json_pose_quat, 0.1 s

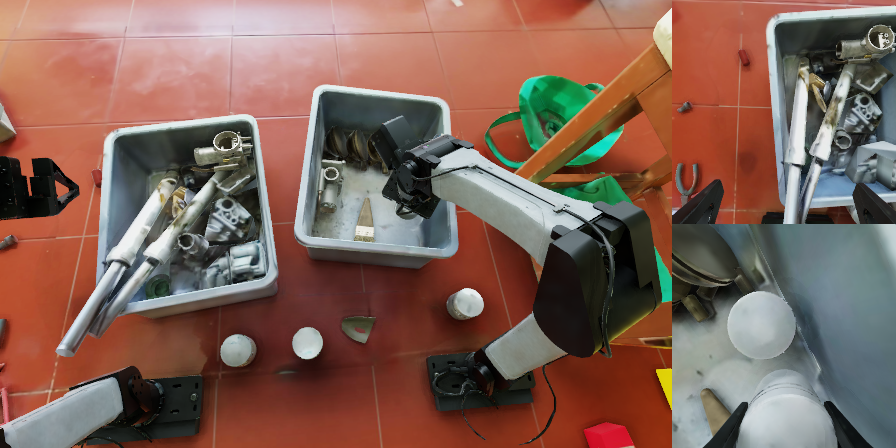R 346 -218 86, 27 -25 -93, -59 -81 5, 55. L 272 357 310, 43 -1 -90, 3 -100 2, 95. Camera 40 -2 719, 38 -7 -92, -8 -100 5
{"right": {"position": [0.346, -0.218, 0.086], "rotation": [0.081, 0.935, -0.300, 0.170], "gripper": 0.055}, "left": {"position": [0.272, 0.357, 0.310], "rotation": [0.007, 0.975, 0.017, 0.221], "gripper": 0.095}}

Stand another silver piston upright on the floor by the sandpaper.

{"right": {"position": [0.348, -0.218, 0.098], "rotation": [0.073, 0.932, -0.302, 0.185], "gripper": 0.015}}
